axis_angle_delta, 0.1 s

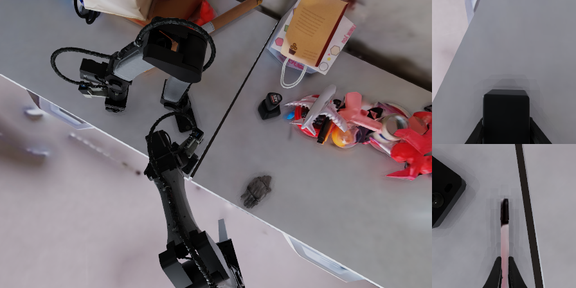R -15 124 34, 33 23 -91, 59 -81 1, 9. L -237 380 35, -46 -3 -89, 28 94 -18, 42. Camera 47 3 812, 5 16 -99, 96 -28 0

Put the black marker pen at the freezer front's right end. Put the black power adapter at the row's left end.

right position: -1.1 1.5 -0.6; rotation: 0.70 -0.17 0.69 3.0; gripper: 0.0
left position: -0.4 0.7 -0.9; rotation: 0.89 0.21 -0.41 2.2; gripper: 0.0
